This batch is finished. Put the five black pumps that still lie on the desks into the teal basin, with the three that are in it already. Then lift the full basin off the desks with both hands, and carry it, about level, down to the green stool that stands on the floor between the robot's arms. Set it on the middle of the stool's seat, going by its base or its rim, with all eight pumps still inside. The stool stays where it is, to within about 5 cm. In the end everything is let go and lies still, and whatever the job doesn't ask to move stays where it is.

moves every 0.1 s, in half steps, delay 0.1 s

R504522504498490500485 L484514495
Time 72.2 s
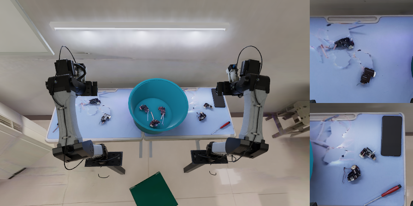C561 R598674366497589545600502504092 L422672363500588548600500501092

R507544507494482499485 L469530489496502500500
R511564511494470499492 L453540484496504500500
R509570515494462499500 L447536483500508502500
R507576517494458499500 L449538481502510502500
R505576516494456499500 L450536479502512502500
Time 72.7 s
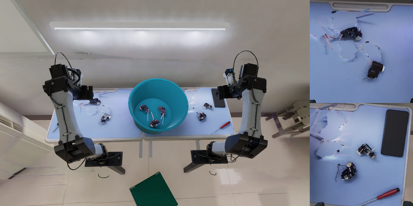C561 R601688368492592538598501518078 L412682360500591540600498505092

R505576514494454499500 L452534480502514502500
R505576516494454499500 L449534481504514502500
R505574516496454498500 L449538483502514502500
R505572514496456498500 L449542485502514502500
R505566512496458498500 L447546487500514502500
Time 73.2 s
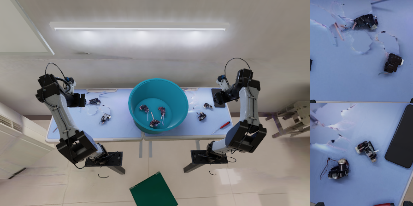C561 R603706371485595527590501544078 L399693354500593537600499503092

R507562513496462500500 L447550487498514500500
R505556512498466500500 L445550487498514500500
R505550512500468500500 L445550487498514502500
R503544510500472500500 L445550487498514502500
R503540510500474500500 L445550485498512502500
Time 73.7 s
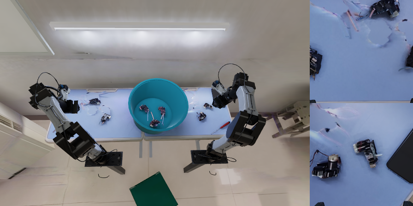C561 R605718373482596521579502561078 L387704350501595532600499501092

R503536508500478500500 L443552485498512500500
R503534508500480500500 L443552485498512500500
R503532506500482500500 L443552485498512500500
R503530506498484500500 L443552485498512502500
R504526504498486500500 L445548485498510502500
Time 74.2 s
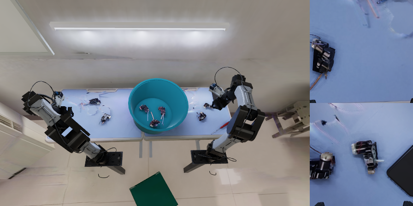C561 R605724374481597517572502570078 L375716346502596528600498498092

R506520505500488500500 L453542486498510502500
R506516505500490500500 L459536486498508502500
R504510504 L471522491500508502500
R504510504 L474516494500506502500
R504508504 L472512495502506504500
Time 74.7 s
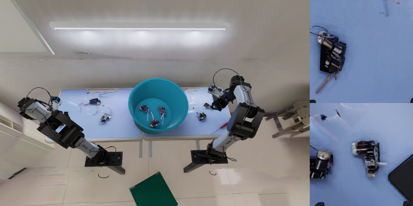C561 R605727374480597515568502573078 L370722344505597525600496496092

R504508504 L470512497502504504500
R504508502500498500500 L470510497502504504500
R504508502 L472508497502504504500
R504508502 L470506499503504506500
R504510502500496500500 L470504499503504506500
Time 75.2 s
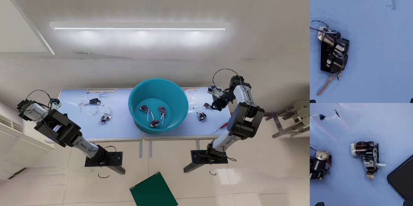C561 R606727375480597515568502574078 L367726343505597524600496495092

R504510500 L472502499503504506500
R504508500 L476500500502502504500
R504506500 L478494502503502506500
R504504502 L480492504503502506500
R504504502 L479490506505502507500
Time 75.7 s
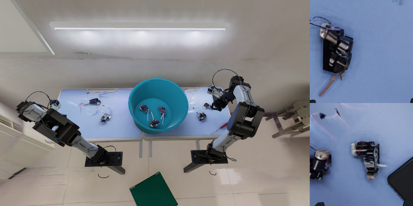C561 R606728375480597515566502575078 L366727342506597523600495495092

R504504502 L479490506505502507500
R504504502 L481490506505502507500
L484490505504502504500
L487490507
L491492505
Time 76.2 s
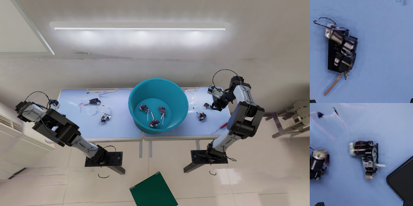C561 R606728375480597515566502575078 L364726343503597524600498494092

L498498504
hold
hold
hold
hold
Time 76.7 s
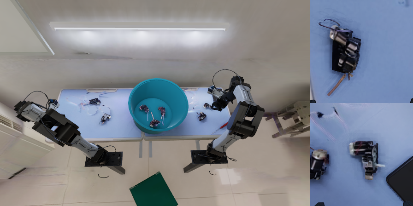C561 R606728375480597515566502575078 L363726343503597524600498494092

R487512511500500500489 L489508515502512500500
R474524524500500500489 L473516528500524500500
R461542531498502502494 L477542534500526500500
R449552532 L489562533500524498500
R458560522 L505572529500516498500
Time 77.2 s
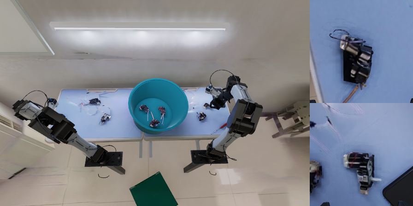C561 R602734380480597517565500576068 L357731347504597525599499485092

R467564515496504502500 L516576526498510498500
R477556506496504500500 L528570519497506494500
R482548502496504500500 L539568510495504489500
R486530501 L536552503495502491500
R488520501 L534538501495502491500
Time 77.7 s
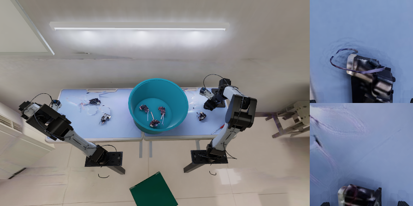C561 R599746383480597517566501575068 L355742351503596526598502481092

R490510499 L532528501495502491500
R492506499 L530526499495500491500
R492504499 L530524499495500491500
R492502501 L530522499495500491500
R492504499498500498460 L530522499495500491460
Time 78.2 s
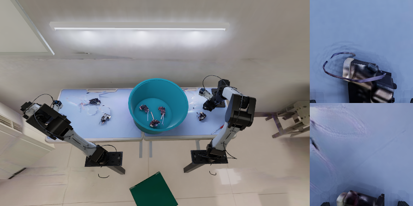C561 R598747383480597516567501575058 L356743351504596526598501481082

R492504501498500498460 L530522499495500491460
R496502500498500500460 L524518498497500494460
R496502500498500500461 L514512499498500496460
R496502500498500500461 L504504498498500500460
R496502500498500500461 L502502500500500500475
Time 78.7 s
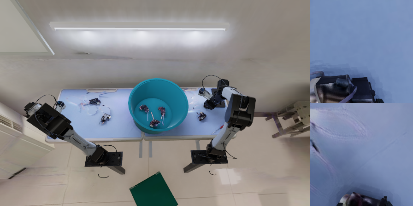C561 R598747383481597516567501574040 L359745351507597524598498481026

L502502500500500500475
L502502500500500500475
R498478500 L502476500
R498452500 L502452500
R498408504 L498406502
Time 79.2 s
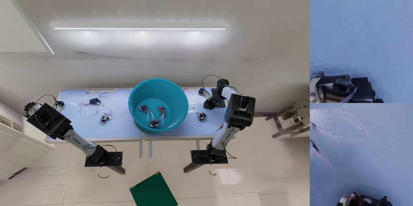C561 R597746380479597510567507574040 L362745350511597522598493481026

R504366520510500499490 L485362509503500508490
R509334535518500498490 L466326519511500517490
R509366537522500496490 L464358521514500521490
R507370531522500496490 L468360515512500521490
R505412514514500497490 L483402509507500513490
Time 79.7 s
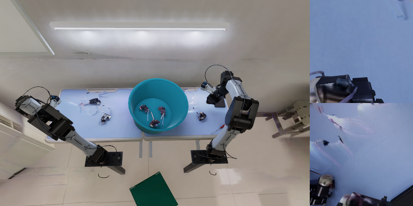C561 R597727381480597509567507574040 L361726350512597521598492481026

R505432516514500497490 L481424508509500515490
R505450514514500497490 L481446508509500515490
R503458510512500499490 L488452505507500513490
R503458512514500499490 L488452505507500513490
R503458512514500499490 L488452505507500513490
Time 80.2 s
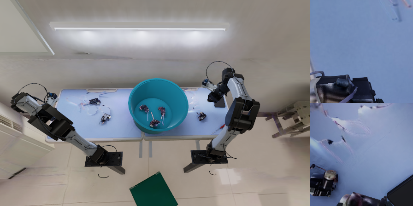C561 R597723382480597511567506574040 L360722351511597522598493481026

R503464510512500499490 L490456503507500511490
R501474506508500501490 L492470501505500509490
R502490502 L496488500
hold
L498504498
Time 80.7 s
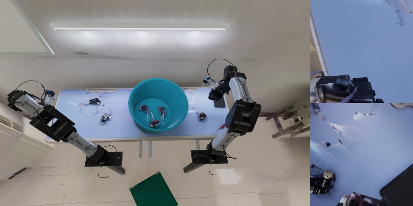C561 R597718384481597516567501574040 L359717352506597525598499481026

L498504498
hold
hold
hold
hold
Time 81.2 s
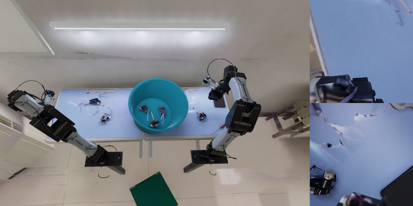C561 R597718384480597516567501574040 L359717352506597525598499481026

hold
L522498504
L543494510
L571488512
L593486514
L595486515
L568496506498494498490
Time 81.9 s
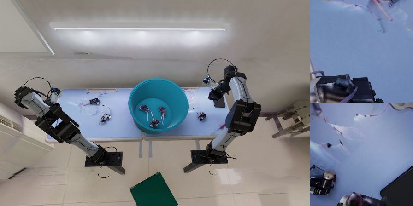C561 R597718384480597516567501574040 L371713355506597525597500478026

L564500506496492498490
L572502506496492498490
L587498512496494498490
L566498506498494498490
L564500506498492498490
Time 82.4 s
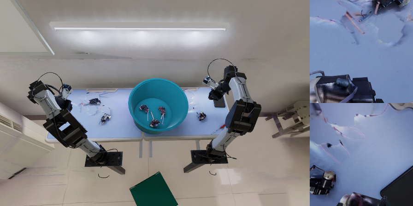C561 R597718384480597516567501574040 L385709359506596526597500477026

L572504505496490498490
L588504508496492496490
L562502504496492498490
L560508501496490498490
L570514502494490497490
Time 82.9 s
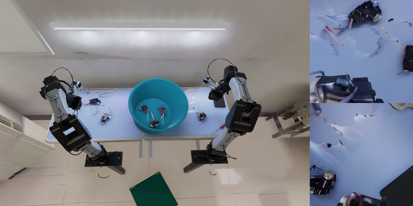C561 R597718384480597516567501574040 L398707361506596526597500477026

L586514504494492497490
L562512502496490500490
L558514501496488500490
L564516502496488500490
L580516505496490500490
